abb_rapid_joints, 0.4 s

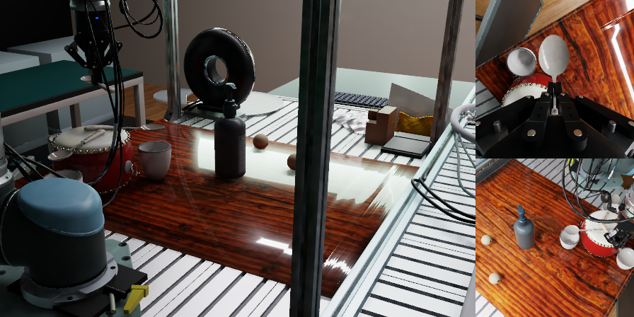R joints 24 -86 84 -89 -89 -37, 429 317 208, 1 3 -100, 88 -47 0, 5. Camera -516 -587 507, 81 45 -37, 49 -87 0
MoveAbsJ [23.9,-86.4,83.9,-88.9,-88.5,-37.0], vmax, fine, tool0;
g_MoveTo 5.5;

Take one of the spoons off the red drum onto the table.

MoveAbsJ [22.4,-84.3,79.4,-86.6,-88.5,-38.5], vmax, fine, tool0;
g_MoveTo 0.2;
